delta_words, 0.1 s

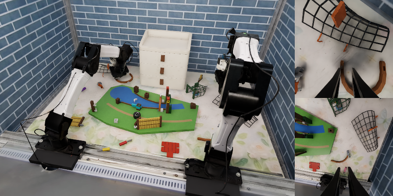R 315 496 687, -2 97 25, 100 1 5, 17. L -184 679 1087, -23 86 46, 87 -2 49, 27. Camera 704, 0 62 79, 100 0 0

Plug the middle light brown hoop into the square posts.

R right 0 close 1 L left 7 down 9 near 1 tipnear 1 close 1
